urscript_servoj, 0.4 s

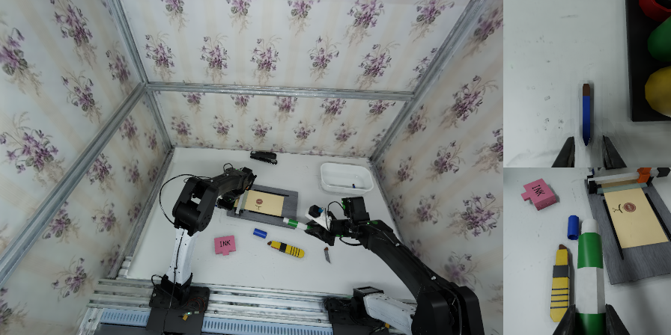R joints 11 69 40 -31 -41 -48, 238 -140 135, 24 72 -65, 95 -32 0, 24. L joints -24 125 89 -60 -29 -107, 380 224 27, 11 47 -88, 99 -15 4, 25. Camera -127 58 889, 65 4 -76, 7 -100 1
servoj([0.1913, 1.1972, 0.6932, -0.5391, -0.7235, -0.8330]) # right
rq_move(190) # right
servoj([-0.4236, 2.1803, 1.5476, -1.0437, -0.4976, -1.8759]) # left
rq_move(187) # left

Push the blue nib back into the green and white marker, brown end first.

rq_move(219) # right
servoj([-0.4158, 2.2178, 1.5436, -1.0289, -0.5020, -1.8569]) # left
rq_move(188) # left
